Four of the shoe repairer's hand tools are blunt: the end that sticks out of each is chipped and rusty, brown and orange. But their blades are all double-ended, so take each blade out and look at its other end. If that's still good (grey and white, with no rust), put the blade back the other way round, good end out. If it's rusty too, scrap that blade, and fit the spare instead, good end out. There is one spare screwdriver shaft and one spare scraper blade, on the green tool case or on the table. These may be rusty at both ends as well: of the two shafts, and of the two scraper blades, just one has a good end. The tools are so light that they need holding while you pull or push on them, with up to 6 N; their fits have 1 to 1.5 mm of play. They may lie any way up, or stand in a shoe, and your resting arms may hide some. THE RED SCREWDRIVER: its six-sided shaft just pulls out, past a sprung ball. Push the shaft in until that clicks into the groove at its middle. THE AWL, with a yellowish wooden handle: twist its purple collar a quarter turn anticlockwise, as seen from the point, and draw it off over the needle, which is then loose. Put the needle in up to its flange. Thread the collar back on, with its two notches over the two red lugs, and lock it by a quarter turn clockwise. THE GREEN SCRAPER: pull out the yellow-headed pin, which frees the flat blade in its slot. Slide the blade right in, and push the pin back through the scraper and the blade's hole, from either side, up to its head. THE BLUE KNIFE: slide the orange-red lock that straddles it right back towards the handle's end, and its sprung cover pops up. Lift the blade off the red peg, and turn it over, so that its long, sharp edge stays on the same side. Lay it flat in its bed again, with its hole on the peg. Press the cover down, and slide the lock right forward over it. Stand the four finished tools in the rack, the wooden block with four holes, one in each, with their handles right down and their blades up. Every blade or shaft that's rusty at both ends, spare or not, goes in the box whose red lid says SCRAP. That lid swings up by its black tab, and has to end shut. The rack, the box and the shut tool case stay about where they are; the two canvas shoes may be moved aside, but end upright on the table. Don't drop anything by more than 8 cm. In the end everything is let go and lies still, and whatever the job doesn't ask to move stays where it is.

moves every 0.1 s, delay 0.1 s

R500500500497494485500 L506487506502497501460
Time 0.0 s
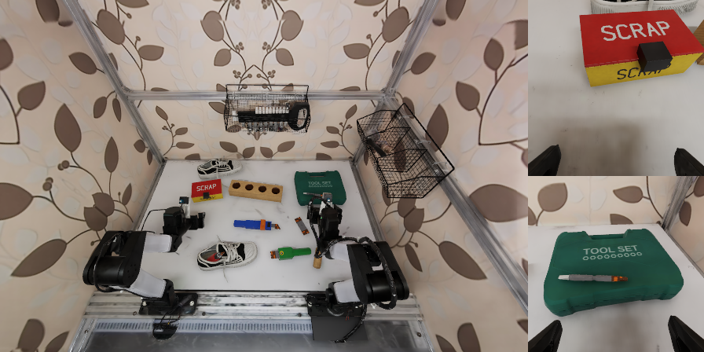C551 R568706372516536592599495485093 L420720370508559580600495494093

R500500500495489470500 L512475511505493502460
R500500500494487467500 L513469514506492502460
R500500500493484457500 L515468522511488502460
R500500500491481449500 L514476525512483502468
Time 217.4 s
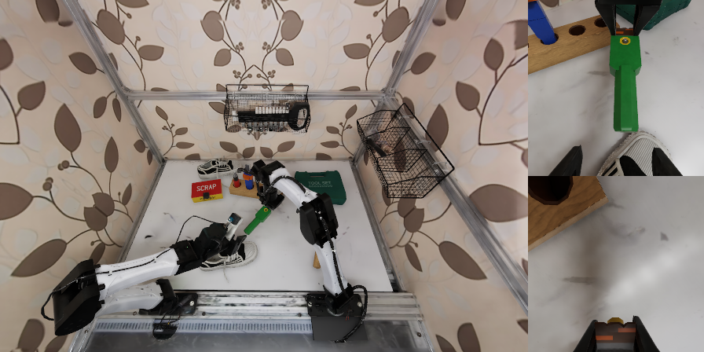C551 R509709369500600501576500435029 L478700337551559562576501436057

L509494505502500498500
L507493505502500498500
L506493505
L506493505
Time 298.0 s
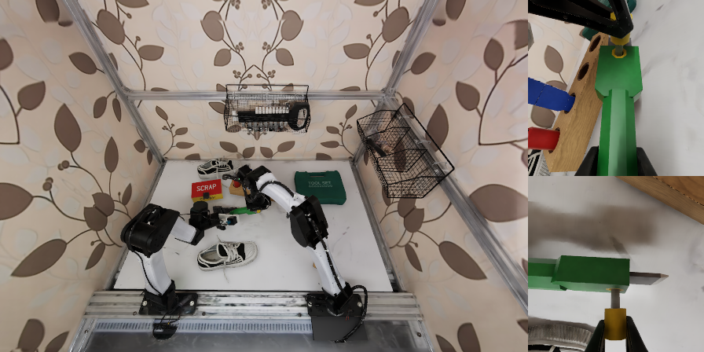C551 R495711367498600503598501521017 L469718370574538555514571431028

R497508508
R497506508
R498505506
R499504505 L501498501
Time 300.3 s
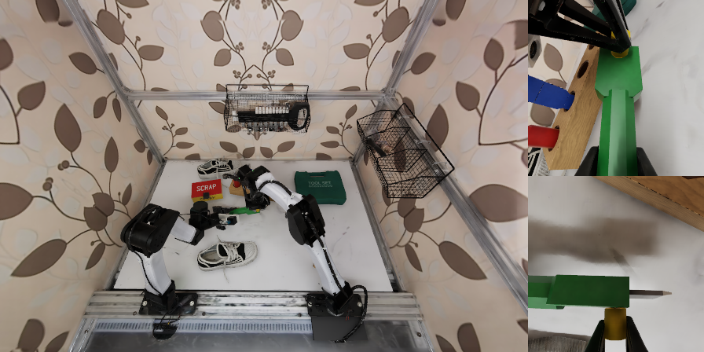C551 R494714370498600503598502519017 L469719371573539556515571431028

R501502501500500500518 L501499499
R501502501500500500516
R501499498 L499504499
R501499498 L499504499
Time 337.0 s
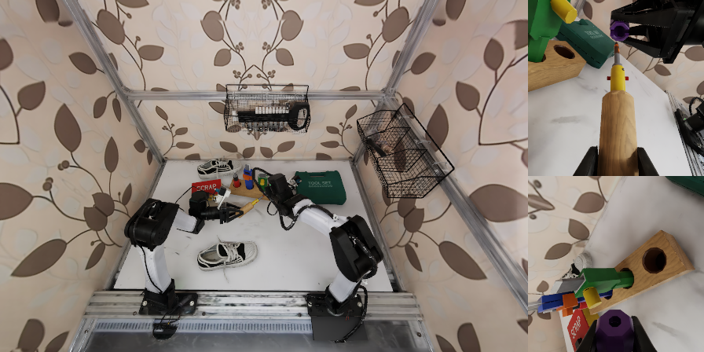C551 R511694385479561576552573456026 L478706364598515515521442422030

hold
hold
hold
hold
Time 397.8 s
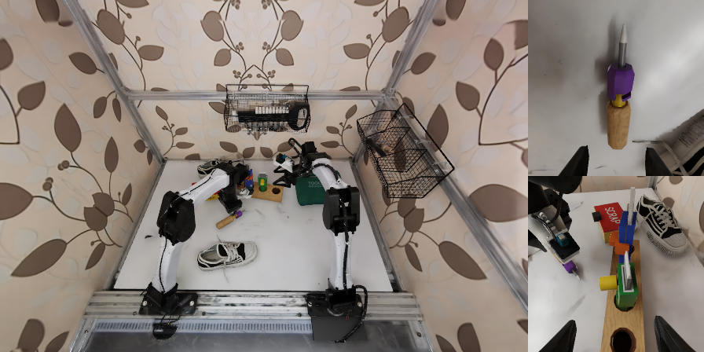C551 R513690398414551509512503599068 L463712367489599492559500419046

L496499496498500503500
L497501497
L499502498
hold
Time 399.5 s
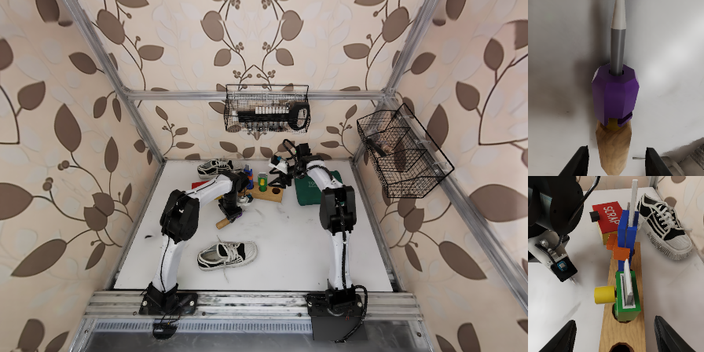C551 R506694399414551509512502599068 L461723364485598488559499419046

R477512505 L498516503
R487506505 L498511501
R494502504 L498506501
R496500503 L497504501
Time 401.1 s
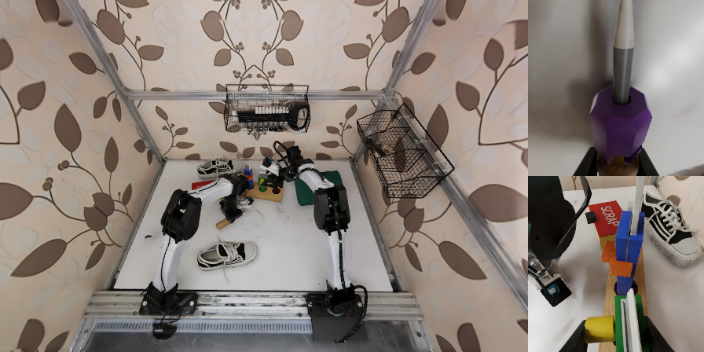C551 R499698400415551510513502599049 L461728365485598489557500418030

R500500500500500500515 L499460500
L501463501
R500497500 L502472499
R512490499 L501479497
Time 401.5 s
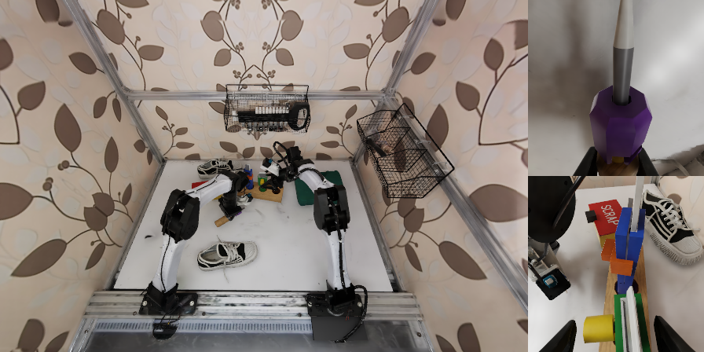C551 R499699400415551509513503599068 L460723365484598488558499418030

R521485497 L502481498
R528480497 L503481500503501498490
R523478499 L504481501503501498490
R522473500503500502500 L504482502503501498490
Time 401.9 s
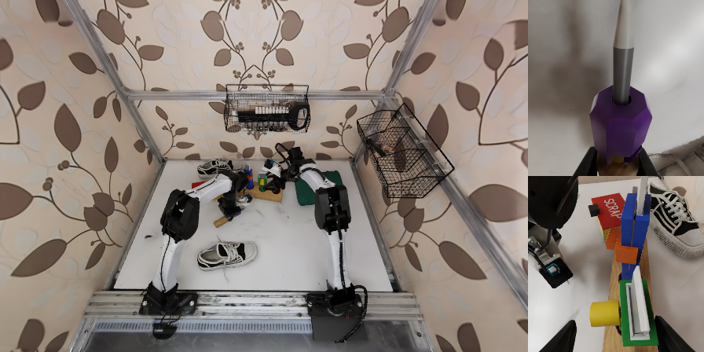C551 R501701399416553507512505599068 L460723364483598486558498418030

R517470498504499502500 L504486502503501498490
R515468497504499503500 L502492501
R513469496504499503500
R512469496504499503500 L500503499
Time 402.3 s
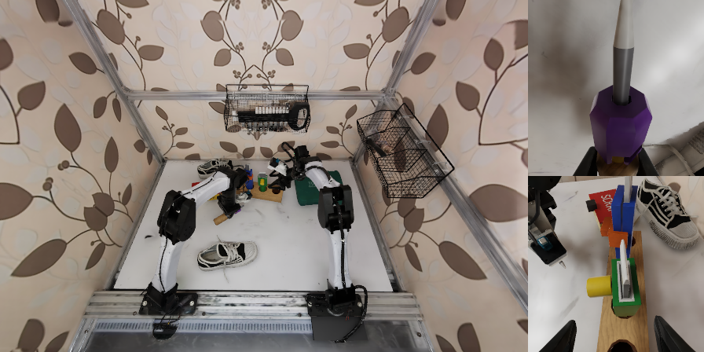C551 R508699399416554508513506599068 L460717365485598489558500418030

R512467497505499504500 L500504499
R513466498505500504500 L500504499
R513466498505500504500 L500504499
R511467498505500504500 L500503499
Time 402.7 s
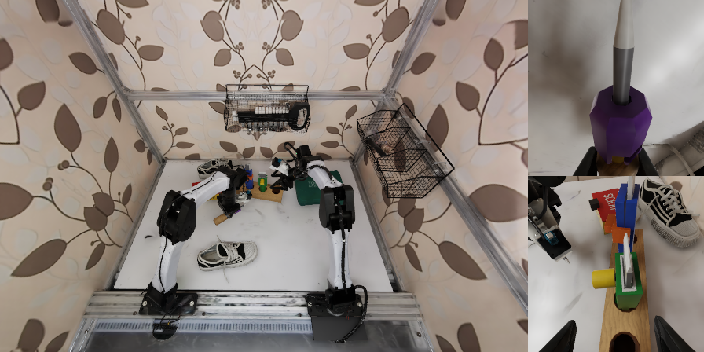C551 R510698399416555507512506599068 L460717365485598490558500418030

R508468498505499504500 L500503499
R505469498505499503500 L500503499
R504470499505500503500 L500503499
R504473499504500503500 L500503499
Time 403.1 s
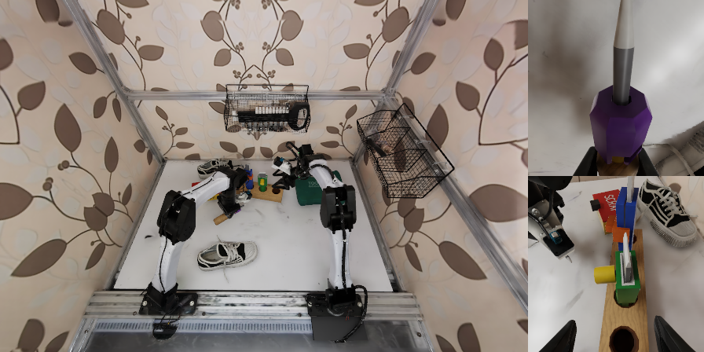C551 R512697399416554507512506599068 L460717365485598490558500418030

R503475498504500503500 L500503500
R503477499504500503500 L500502500
R502482500503500503500 L500502500
R501491500 L500502500
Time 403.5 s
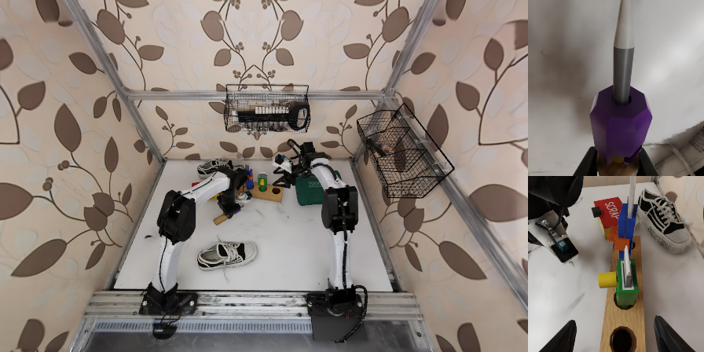C551 R513691398415552508512503599068 L460717365485598489557500418030

L501502500
R500505500
R500505500
R500505500
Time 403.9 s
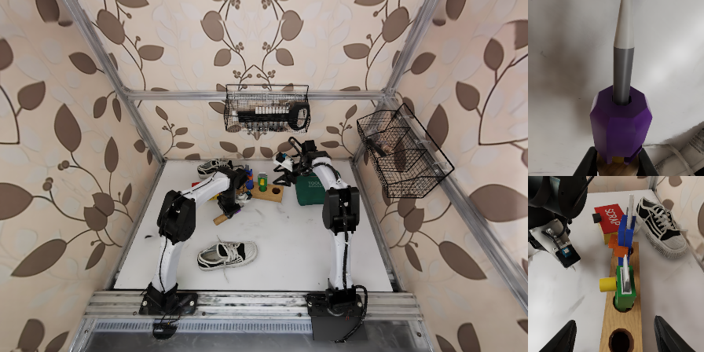C551 R513689398414551509511502599068 L460718365485598489557500418030

R500505500
R500505500
R500505500
R500504500
R500504500
R500504500
R515506499 L507499503505497497490
R530508498 L514496505510495493490
R535509497 L517494505512494492490
R540509495 L521484509517493489490
R538510493 L525474515521491486490
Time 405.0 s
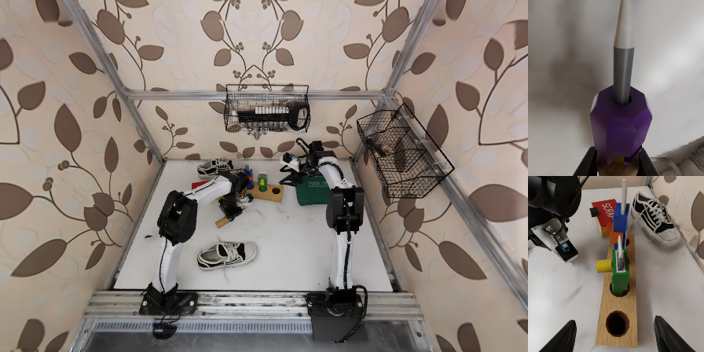C551 R522689399415551511513501599068 L462722364487599492559502419030

R532510492 L524473516521491486490
R533510492498498500500 L526474517521491485490
R536510491 L526477516521491485490
R533508492 L524479515519491487490
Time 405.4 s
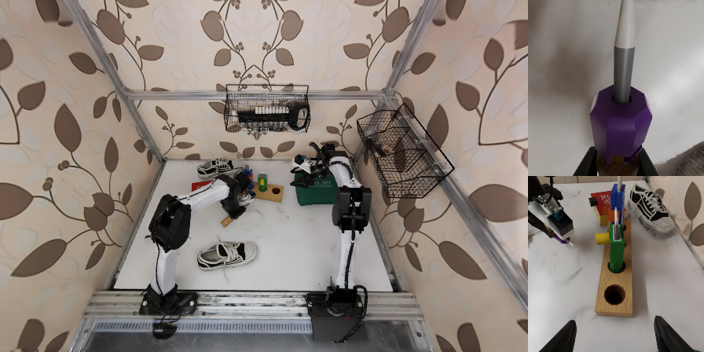C551 R534691398415552512514500599068 L468718365496600506564508424030

R521506493498498501500 L527475518522490485490
R506505493497497501500 L531471521525489483490
R497504494497497501500 L532469521528488481490
R494504496497498501500 L535466524530487480490
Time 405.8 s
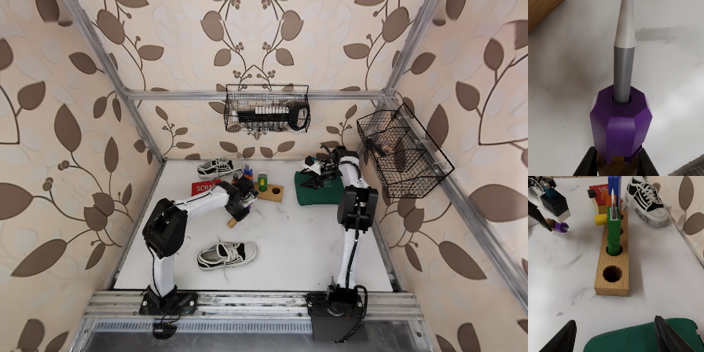C551 R543692397416552513514499599068 L474718365504598520570512430030

R494504497497498501500 L536464526531486479490
R494504497497498501500 L537462529532486479490
R494504497497499501500 L536460529532485478490
R495503498 L536458529532485477490
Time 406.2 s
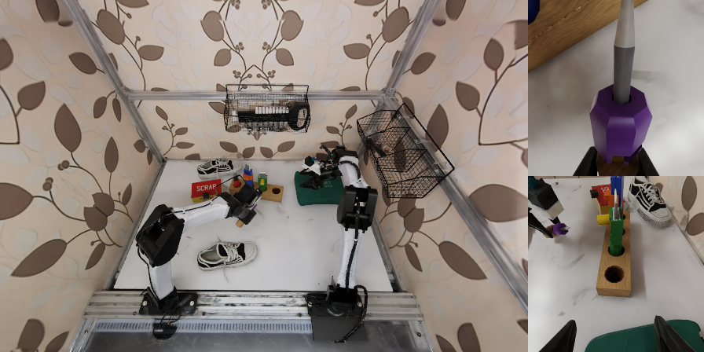C551 R543692397415552512513500599068 L482716366512591539577516438030

R497501499 L535455529533485476490
L535452529533485476490
L534450528533485475490
L534449528533485475490
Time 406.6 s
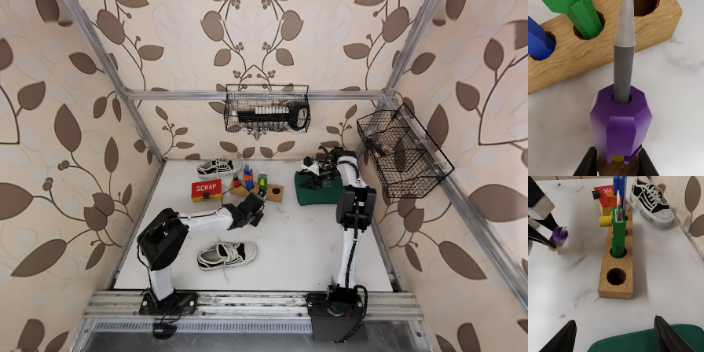C551 R541693396415552510512501599068 L492714369519577561585519450030

L532452527533484475490
L531456525532484475490
L521466521524487480490
L517469518522488482490
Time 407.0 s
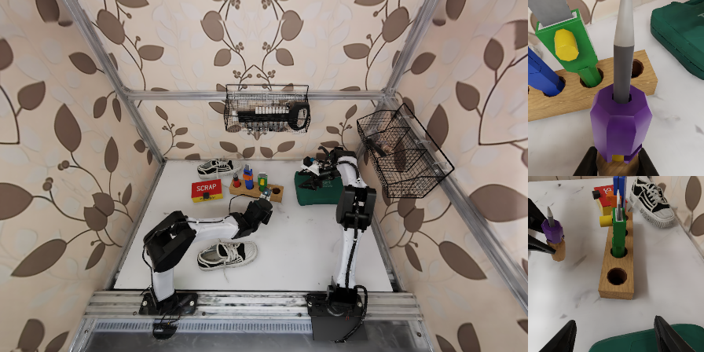C551 R541693396415552510513502599068 L502707373523555580591516463030

L514467517521488482490
L515467516521488482490
L512470512517491485490
L511469512516492485490
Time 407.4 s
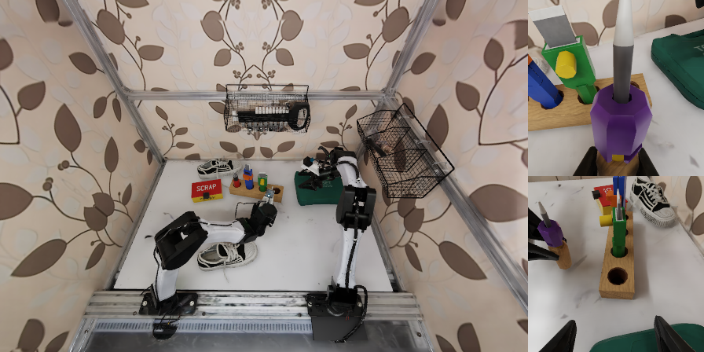C551 R541693396415552510513502599068 L507705375521542588595513471030

L509466513515493485490
L510467512515493485490
L512469511515493486490
L513468510515494486490
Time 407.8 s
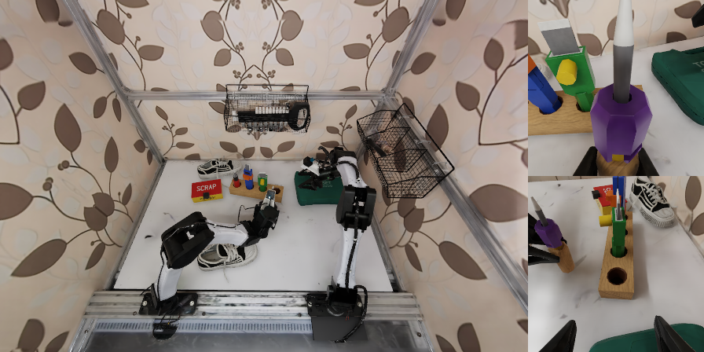C551 R541693396415552510513502599068 L508704376520534592597510476030

L513467510515494486490
L509467509513495487490
L506468508510496489490
L504471507508496490490
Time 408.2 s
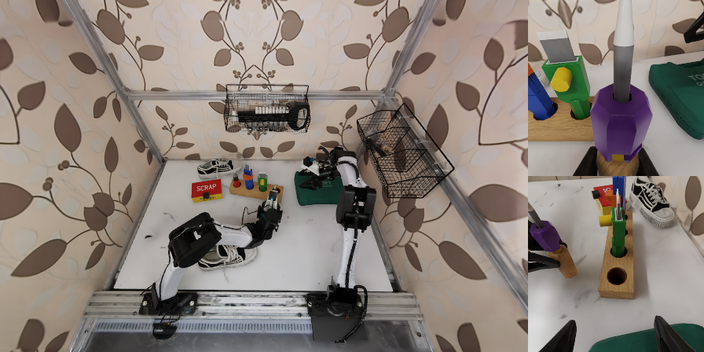C551 R541693396415552510513502599068 L512703377518526595598507479030

L503473507507497491490
L503474507507497491490
L503475506507498492490
L503478505506498493490
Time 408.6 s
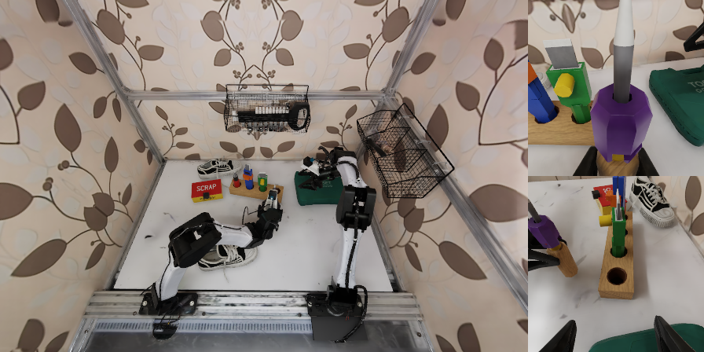C551 R541693396415552510513502599068 L512701378517523596598505481030

L502484504504499495490
L501490502503499497490
L500495501
hold
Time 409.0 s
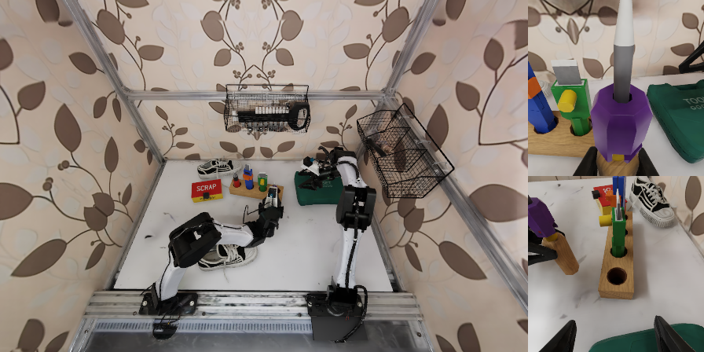C551 R541693396415552510513502599068 L513696379517518597598500483030

hold
hold
L500502499
L500502499
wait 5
L503499514
L505495529500501501490
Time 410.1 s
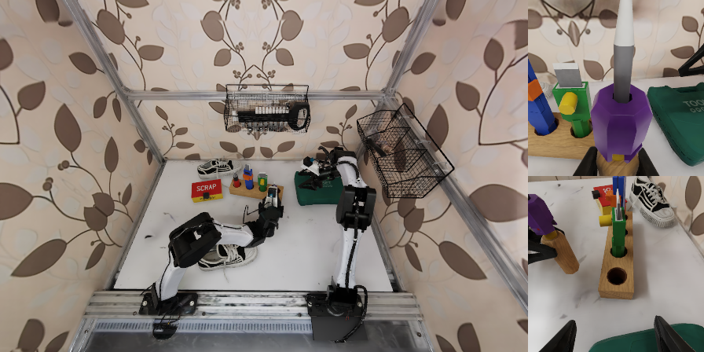C551 R541693396415552510513502599068 L513696379517517597599500483030

L508493541501502501490
L504498533
L504502532498502503490
L508504529496502503490
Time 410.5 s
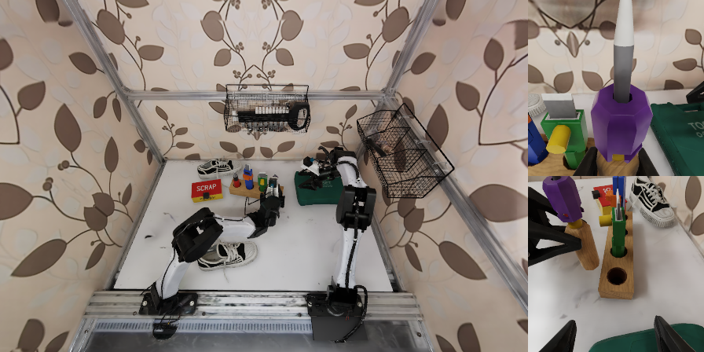C551 R541693396415552510513502599068 L513691390516514598599498484030

L512502531496502502490
L510502528496502502490
L503507520496502503490
L500517511496502503490
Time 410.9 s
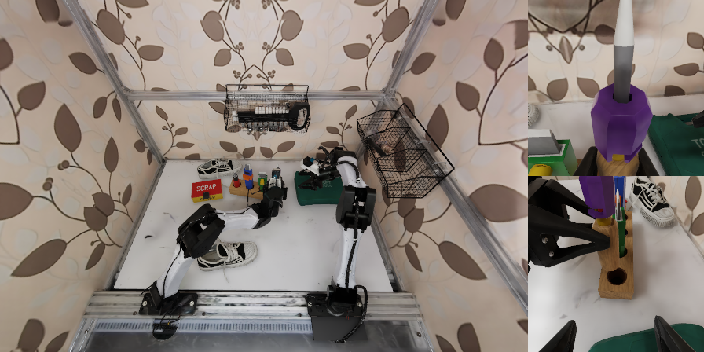C551 R541693396415552510513502599068 L517689397517514598599498483030

L501523504497502503490
L502524502497502502490
L502522502
L501517502
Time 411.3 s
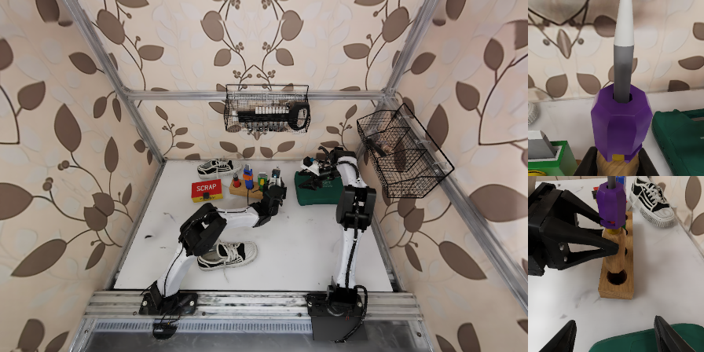C551 R541693396415552510513502599068 L517693400517517597599500483030

L500515502
L500515502
L500516501
L499514501
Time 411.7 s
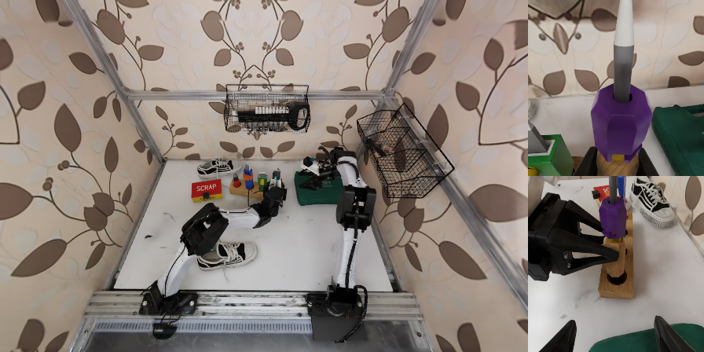C551 R541693396415552510513502599068 L517696400517518597598501482030

L499512501
L499510501
L499510501
L499510501
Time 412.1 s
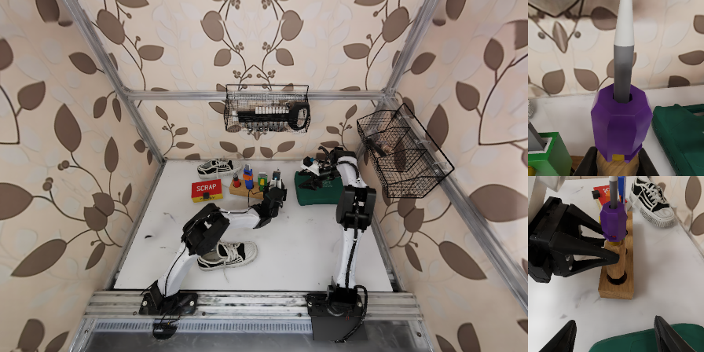C551 R541693396415552510513502599068 L517697400517517597598500482030

L499510501
L498510501
L498507501
L498503501
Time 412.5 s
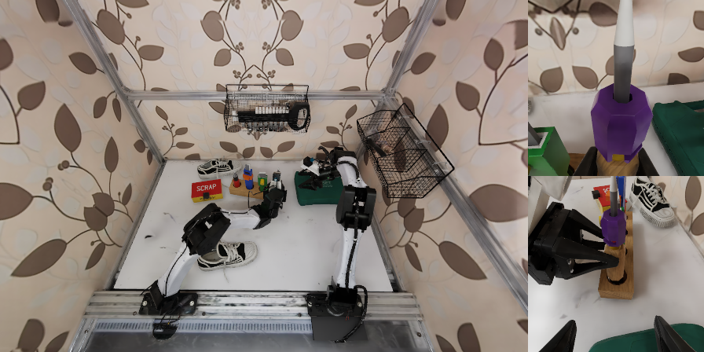C551 R541693396415552510513502599068 L517699400518518597598501481030

hold
L500498500
hold
hold
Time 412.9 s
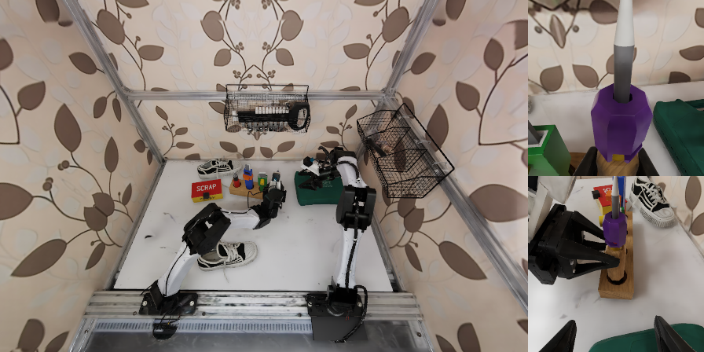C551 R541693396415552510513502599068 L517699400518518597598501481030

hold
L500505500
L500510501
L500520502
L500529501
L500533501
L500534500
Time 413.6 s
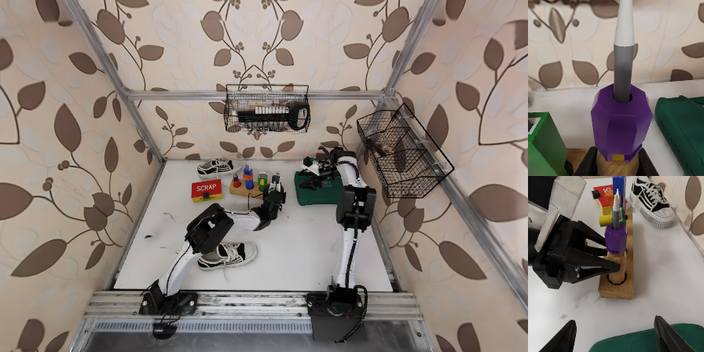C551 R541693396415552510513502599068 L517703401518518597598500482030

L501523500
L501509500
hold
hold
